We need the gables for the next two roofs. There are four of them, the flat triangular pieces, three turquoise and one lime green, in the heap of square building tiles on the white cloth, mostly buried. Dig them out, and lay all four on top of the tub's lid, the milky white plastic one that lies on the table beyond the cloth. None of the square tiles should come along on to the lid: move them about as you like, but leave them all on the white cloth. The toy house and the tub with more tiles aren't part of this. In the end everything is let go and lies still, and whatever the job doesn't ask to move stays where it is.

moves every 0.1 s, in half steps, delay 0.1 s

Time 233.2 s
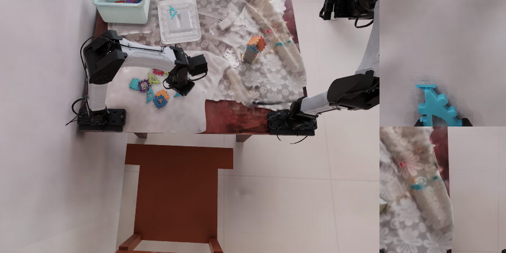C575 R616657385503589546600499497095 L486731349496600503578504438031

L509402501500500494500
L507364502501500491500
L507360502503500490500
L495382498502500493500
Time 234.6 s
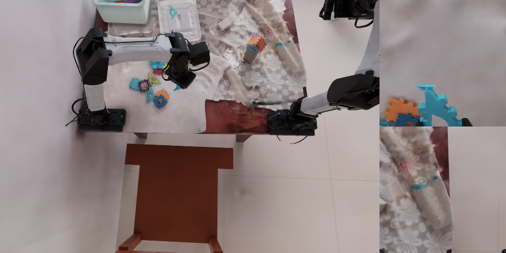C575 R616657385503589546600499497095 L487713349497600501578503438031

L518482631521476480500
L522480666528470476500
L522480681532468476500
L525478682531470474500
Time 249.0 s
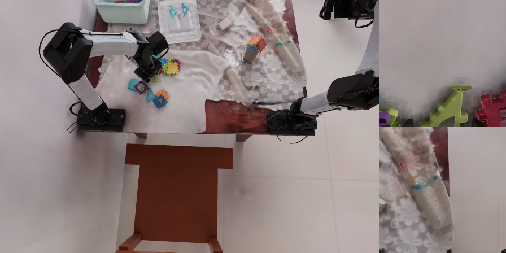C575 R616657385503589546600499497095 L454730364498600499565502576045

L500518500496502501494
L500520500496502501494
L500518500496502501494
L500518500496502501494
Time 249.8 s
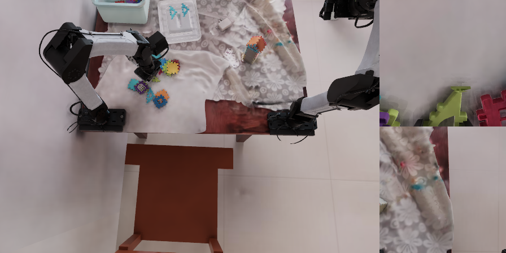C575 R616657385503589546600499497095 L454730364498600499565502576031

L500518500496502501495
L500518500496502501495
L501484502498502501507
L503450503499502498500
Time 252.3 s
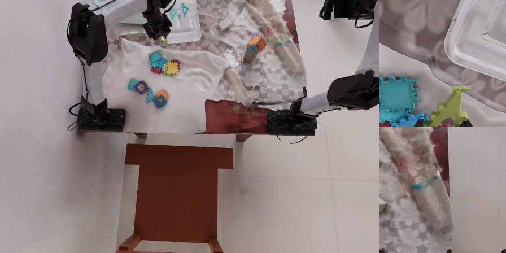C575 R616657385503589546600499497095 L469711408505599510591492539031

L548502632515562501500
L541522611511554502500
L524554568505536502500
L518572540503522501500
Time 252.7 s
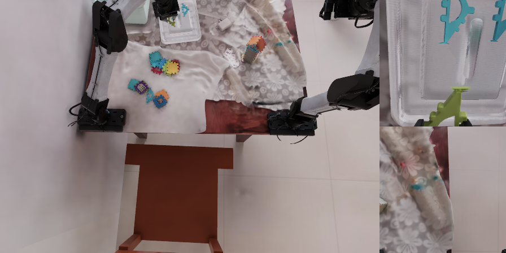C575 R616657385503589546600499497095 L476715430508598517598489514031

L512556517504512499500
L517532518508508493500
L517512519510506492514
L520492521512504492512
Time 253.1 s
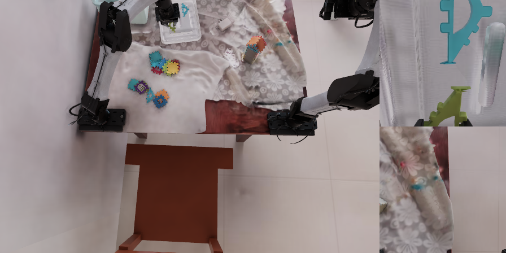C575 R616657385503589546600499497095 L475725429506599513599493510035

L518482521512502492507
L514482516508502493500
L513484512506502494500
L512484511506502494500
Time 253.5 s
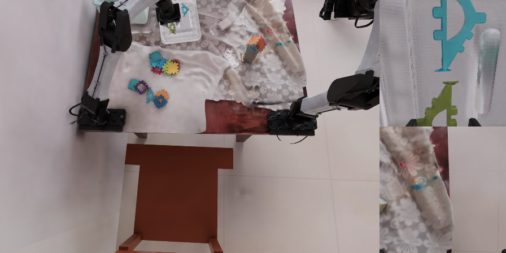C575 R616657385503589546600499497095 L476725430507599515599491509043

L512492511504500494500
L510502509
L510500509
L509500507
L510492509
L510490511505500496500
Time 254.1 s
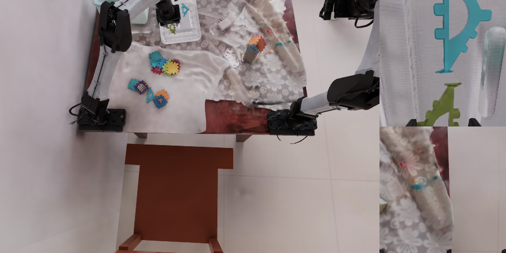C575 R616657385503589546600499497095 L475726430507599514599492509043

L512488511505500496500
L512488511504500494500
L513488514506500494500
L513488514506500494500
L513488514506500494500
L513488512504500494500
L513488512504500494500
L510488511505500496500
L510492509
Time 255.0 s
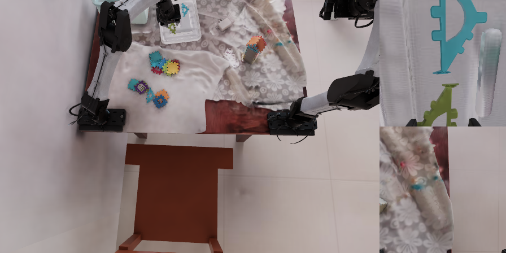C575 R616657385503589546600499497095 L476726430508599515599491509043

L508494510
L508494510
L510494509
L510494509
L508494510
L508494510
L508496510
L510496509
L508496510
L508496510
L507458508507500495500
L506420504508500493500
L503388497511500494519
L500364487511500494519
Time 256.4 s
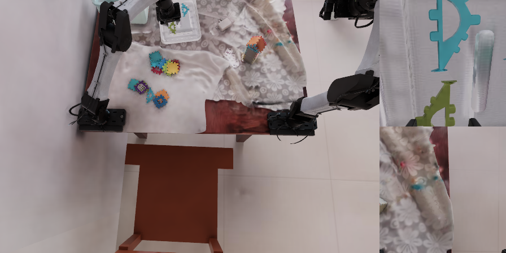C575 R616657385503589546600499497095 L476722431508598516599490509051

L491388448509502495510
L484418412508506497500
L473454372504508501500
L483472364508512499500
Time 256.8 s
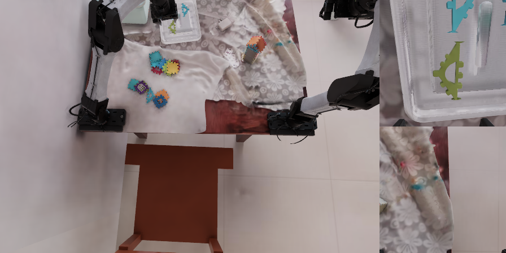C575 R616657385503589546600499497095 L470712417506599512600493507061

L487484365509512497500
L485484370509510497500
L481484373509508495500
L480486369508508497500
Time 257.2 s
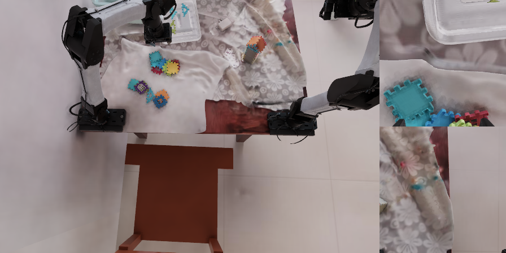C575 R616657385503589546600499497095 L465713391504600509600496499061

L476490362504508499500
L472494359502508499500
L462498352499508503500
L454502349496506506500
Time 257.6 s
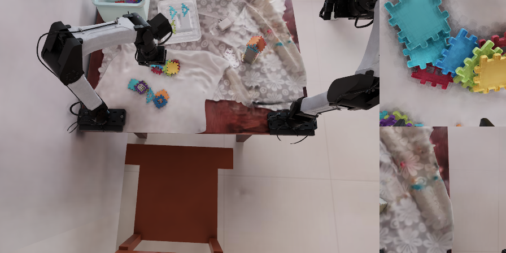C575 R616657385503589546600499497095 L459714365502600506599499490061

L454504349494504508500
L452506349494504508500
L455510357494502506500
L455514363494498506500
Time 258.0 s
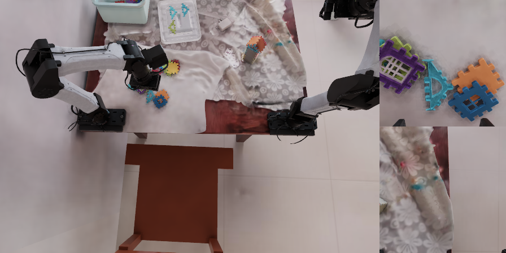C575 R616657385503589546600499497095 L452716340499600503598502480061

L474544407495492504500
L494574445496488501500
L504576482499486498500
L516564492500490494500
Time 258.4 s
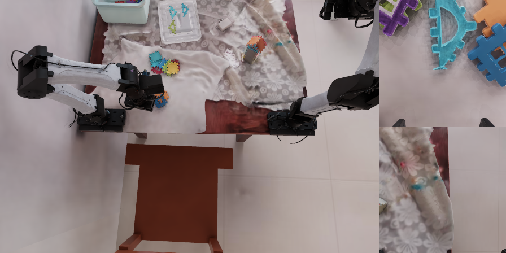C575 R616657385503589546600499497095 L447724328493600501598507479061

L524536496502494489500
L525524498502496489500
L518512496501498491500
L510506499
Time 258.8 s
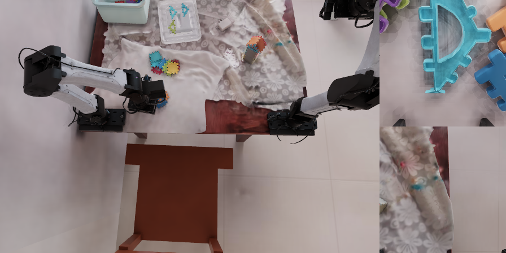C575 R616657385503589546600499497095 L448731327495600501598505482061

L519502517502498493500
L530496536501498491500
L534496562501500491500
L533496582504502492500
L529496589504506494500
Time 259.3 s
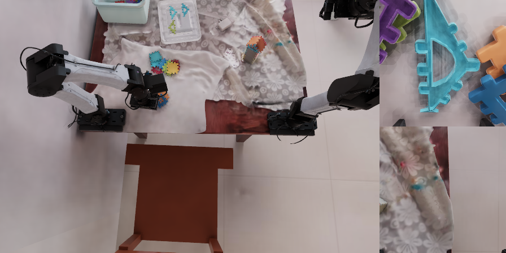C575 R616657385503589546600499497095 L451731333497600499599503485061

L525496591507508495500
L516496583504510501500
L505494576501510504500
L501454552504510501500
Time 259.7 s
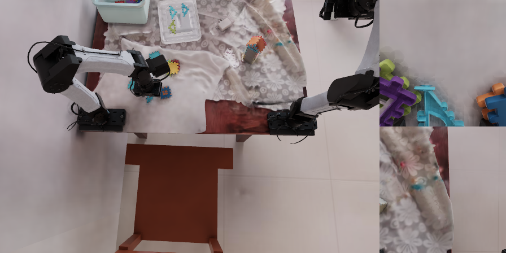C575 R616657385503589546600499497095 L453730346497600499599502487061

L502414531508510497500
L497404491508510497495
L489410463506506498495
L482464455503504501494
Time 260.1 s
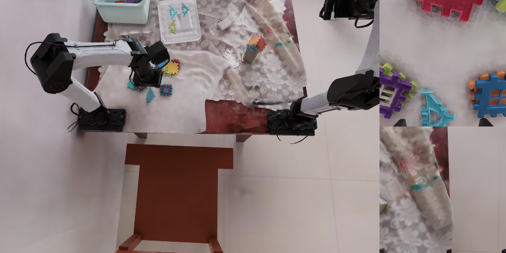C575 R616657385503589546600499497095 L455719350501600502599499483057

L482508462
L485526480498496507500
L488526489498496507500
L501512497
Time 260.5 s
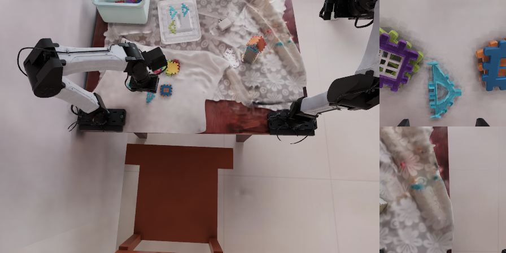C575 R616657385503589546600499497095 L452721345497600500598502482054

L502506499
hold
hold
hold
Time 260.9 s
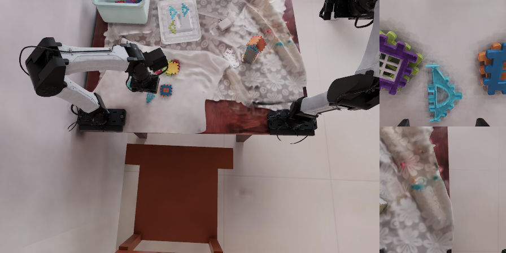C575 R616657385503589546600499497095 L452721345497600500598503482054

L501518497
L503532497
L504544499
L507548502
L510538505
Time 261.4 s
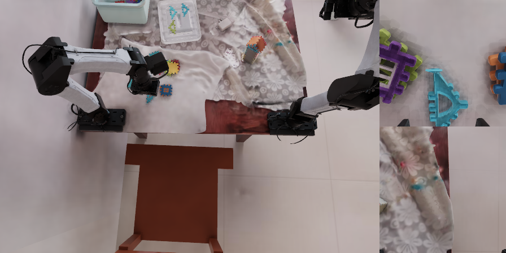C575 R616657385503589546600499497095 L451728344495600499598504482054

L513528506505500496500
L513520506504500494500
L510520505
L508518504
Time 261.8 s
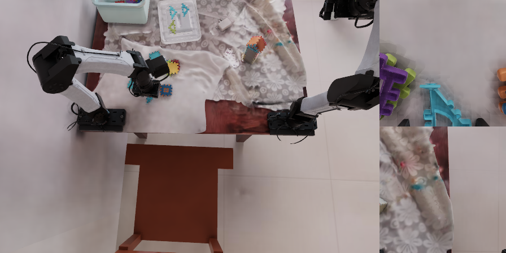C575 R616657385503589546600499497095 L452731344496600499598504482054

L505518502
L505518502502500499495
L505518502502500499495
L503518503502500499494
L501518504502500499494
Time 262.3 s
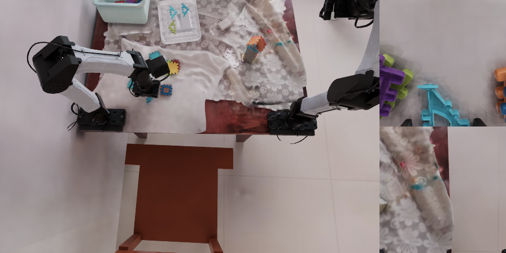C575 R616657385503589546600499497095 L452731344496600500598503482049

L503518503502500499494
L503518501502500499494
L503518501502500499494
L503518501500500500494
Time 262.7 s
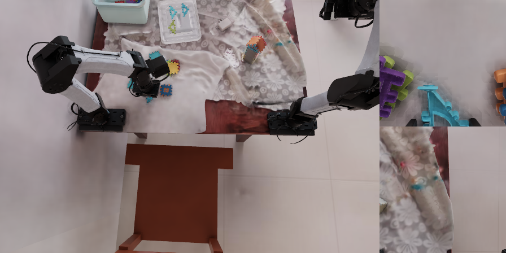C575 R616657385503589546600499497095 L452731344496600500598504482041

L502518499500500500494
L502518499500500500494
L502518499500500500494
L502518499500500500494
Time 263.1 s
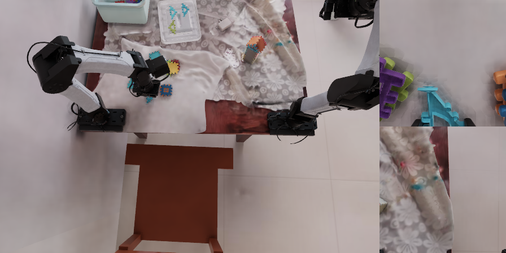C575 R616657385503589546600499497095 L452731345497600501598504483034

L501518497500500500494
L501518497498500501494
L501518497498500501495
L501518497498500501495
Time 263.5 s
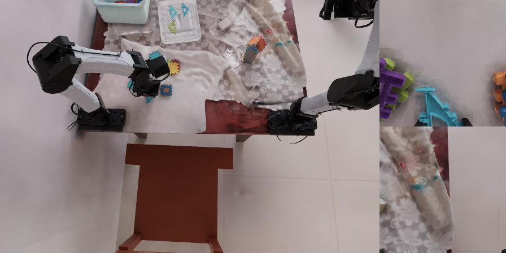C575 R616657385503589546600499497095 L452731345497600501598504483031

L502484499499500498507
L504452501501500496500
L504410501
L504370501502500493500
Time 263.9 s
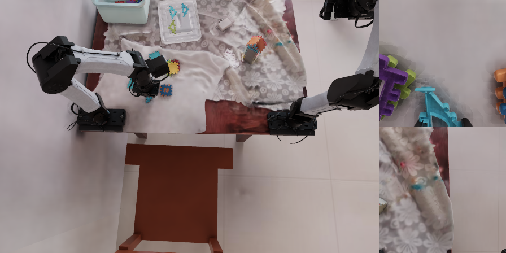C575 R616657385503589546600499497095 L452729345497600501598504483031

L499376498
L485404493
L476466487493500511500
L482504489492500513500
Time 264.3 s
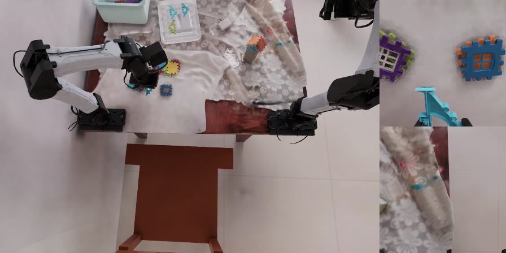C575 R616657385503589546600499497095 L455712346502600504598499483031

L489510493494502508500
L494508496496500506500
L496500495
L497500497
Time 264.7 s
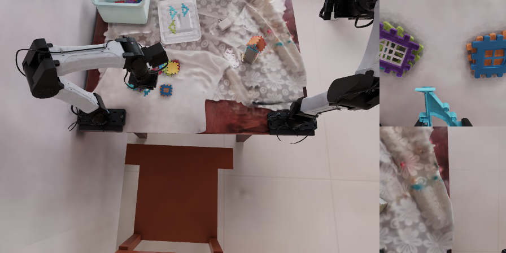C575 R616657385503589546600499497095 L453713345498600502598503483031

L497500497
L497500497
L497500497
L497500497
L497498497
L497498497
L497498497
L497498497
L497498497
L499498496
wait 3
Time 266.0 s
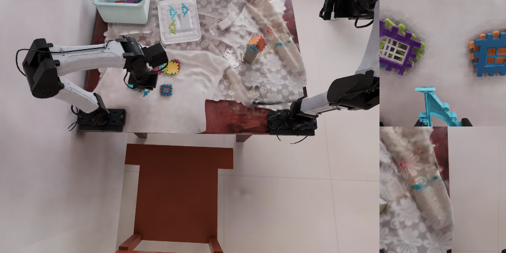C575 R616657385503589546600499497095 L453713345497600501598503483031

hold
L515492520502500495500
L529486541506498492500
L548482585511494488500
L563482620514492485500
L573484650519490483500
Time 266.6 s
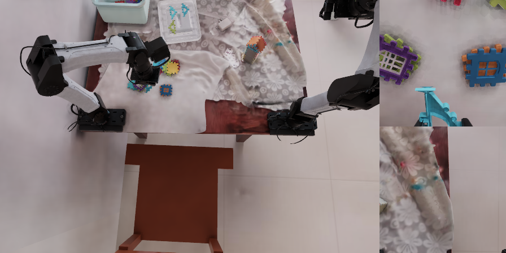C575 R616657385503589546600499497095 L457712354499600502599501487031

L578486664521492482500
L579484667523492481500
L580482669523492481500
L578482670523492481500
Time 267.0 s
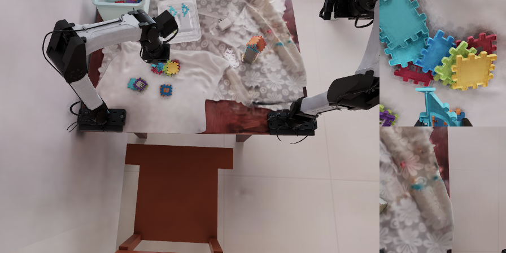C575 R616657385503589546600499497095 L469711378506599509600494495031

L576482670523492481500
L566486661520490485500
L559488653515490488500
L561488652514490487500
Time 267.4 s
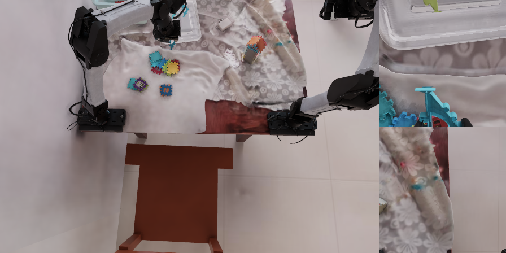C575 R616657385503589546600499497095 L481710404513598518599486501031

L563490652514490487500
L553510634511490488500
L546532613507492489500
L528562575504496494500
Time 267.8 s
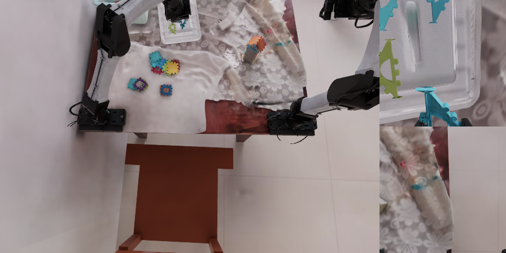C575 R616657385503589546600499497095 L491711428519595526598479506031

L519580548
L509556526505500496500
L514524527511500490500
L511502526511500490514
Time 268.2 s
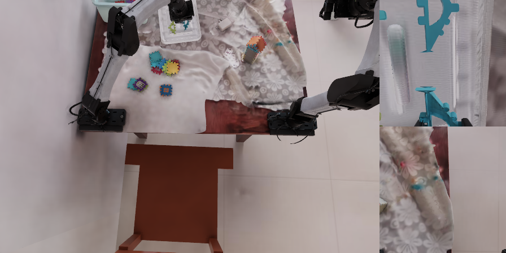C575 R616657385503589546600499497095 L492722431517596523598481507031

L514476529515500488512
L515460531517500488507
L512462528515500488500
L508464523511500490500
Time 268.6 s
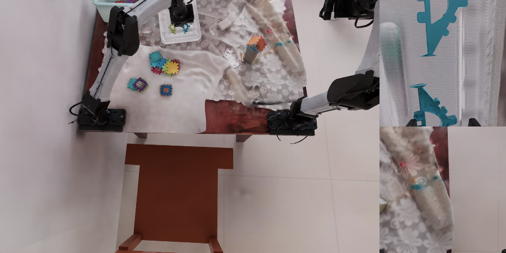C575 R616657385503589546600499497095 L493725431518595524598480507042

L507464521512500492500
L505478520508500493500
L502496518507498495500
L502494518507498495500
L502494518507500495500
L502494518507500495500
L502494518507498495500
L502494518507500495500
L501494516507500495500
L501494516505498496500
L501494516505498496500
L502490518507500495500
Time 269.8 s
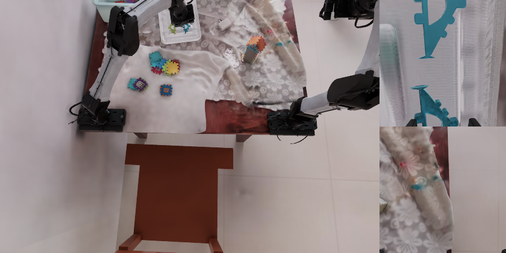C575 R616657385503589546600499497095 L493726431519595524598479507042

L502490518507500495500
L504490518507500495500
L502490518507500495500
L502490518507498495500
L501450516510498492500
L501408515512496492500
L486360515518494490500
L477312519524490485500
L447294525529490486500
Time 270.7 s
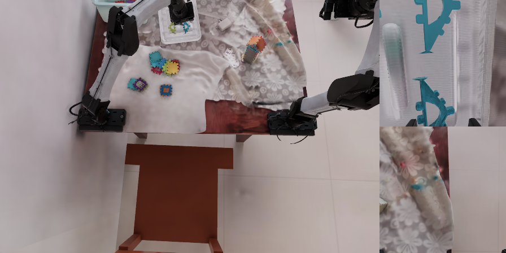C575 R616657385503589546600499497095 L492719431519595524598479507042

L421292534530492488500
L421336534526494491500
L433380527520496495500
L469458519511500501500
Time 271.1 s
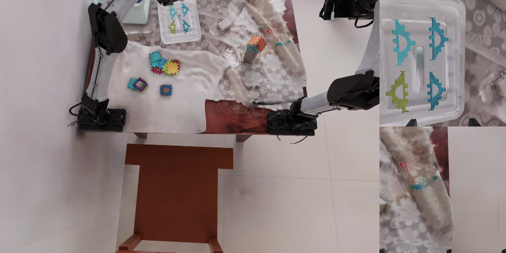C575 R616657385503589546600499497095 L481692435523590536595472510042

L497510522507502502500
L507518519505502502500
L507516519507502502500
L507506519507502502500
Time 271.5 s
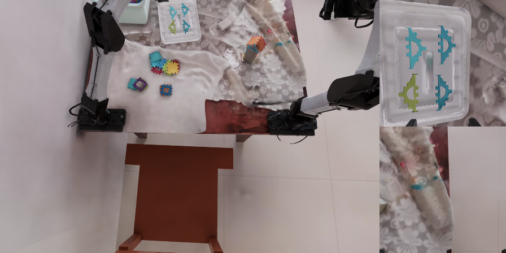C575 R616657385503589546600499497095 L479692436522591535596473510042

L507500519508502499500
L508498518508502499500
L506498517508502499500
L506498517508502499500
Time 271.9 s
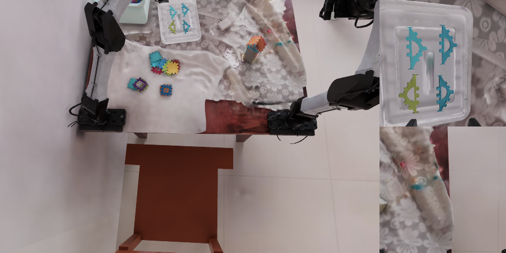C575 R616657385503589546600499497095 L479693436522591535596473510042

L506498517508500499500
L506498517508500499500
L506498517508500499500
L506498517508500499500
L506498517508500499500
L507498514508502499500
L506500513506502500500
L505502507
L503504503
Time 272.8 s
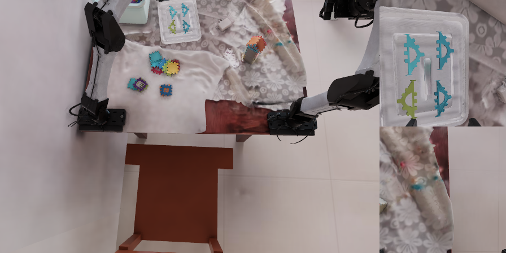C575 R616657385503589546600499497095 L480692438522590538596472509042

L503504503
L503506501
L503504501
L503506501
L503504501
L503504501
L503504501
L503504501
L503504501
L502504499
hold
L503504501
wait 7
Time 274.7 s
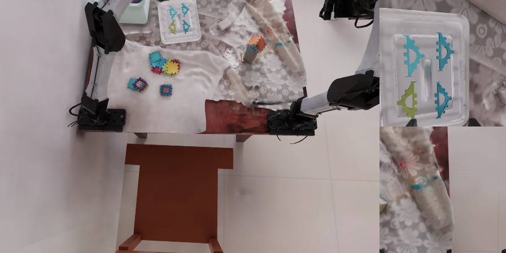C575 R616657385503589546600499497095 L480693438522590538596473508042

hold
hold
hold
hold
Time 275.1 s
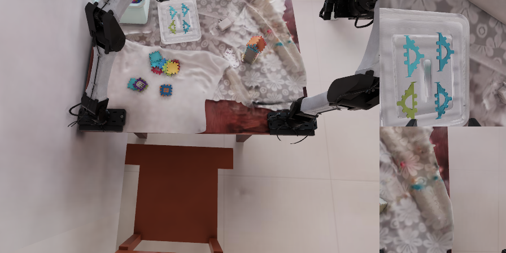C575 R616657385503589546600499497095 L480693438522590538596473508042

done
